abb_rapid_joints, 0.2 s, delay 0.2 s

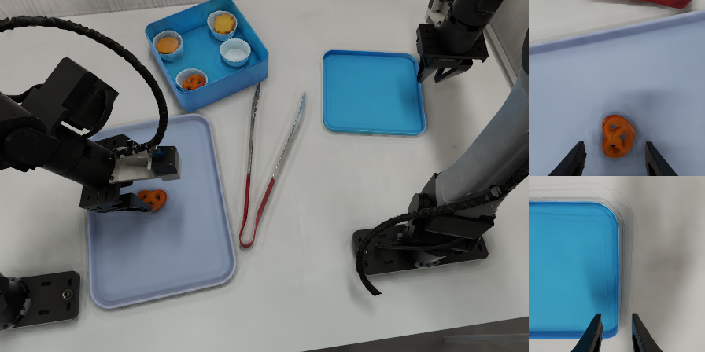R joints -19 100 66 -56 -1 -8, 284 -405 57, 0 1 -100, -19 -98 -1, 28. L joints -44 76 36 -35 19 51, 140 102 46, -4 -41 -91, -99 12 0, 55. Camera -100 -52 597, 40 -6 -92, -14 -99 0
T_ROB_R: MoveAbsJ [-18.5,99.8,65.6,-56.1,-0.5,-7.7], vmax, fine, tool0;
T_ROB_R: g_MoveTo 28.2;
T_ROB_L: MoveAbsJ [-43.5,75.9,36.1,-34.8,19.0,50.7], vmax, fine, tool0;
T_ROB_L: g_MoveTo 54.8;

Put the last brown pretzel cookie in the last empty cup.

T_ROB_R: g_MoveTo 28.5;
T_ROB_L: MoveAbsJ [-44.3,78.6,31.3,-26.4,18.4,47.8], vmax, fine, tool0;
T_ROB_L: g_MoveTo 55.1;
